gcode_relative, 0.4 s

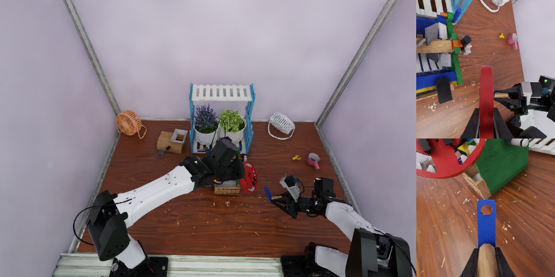R 221 -209 80, 37 79 -49, 77 -56 -32, 18. L 274 -59 225, 40 -62 -67, -20 -78 60, 15. Camera -115 58 882, 64 0 -77, 0 -100 0

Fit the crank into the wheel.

T1 G91 G1 X5.1 Y19.9 Z16.2 A0.2 B-2.9 C4.9 S0.0
T2 G91 G1 X0.0 Y0.0 Z0.0 A0.0 B0.0 C0.0 S0.0
